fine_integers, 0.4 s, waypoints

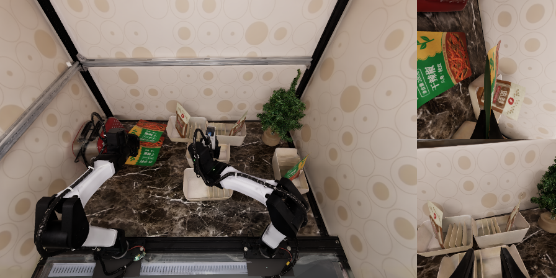R 391 -74 267, 97 -20 -16, -21 -98 -5, 31. L 436 287 200, 85 -3 -52, 51 -16 85, 2. Camera -123 -58 889, 63 0 -78, 0 -100 0
39079,-7371,26694,22955,-2992,19696,3140,43629,28728,20016,17546,14600,9543,228

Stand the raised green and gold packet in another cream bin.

36088,-4362,28694,23025,-672,19801,3632,43424,26929,25216,17717,12998,9933,0
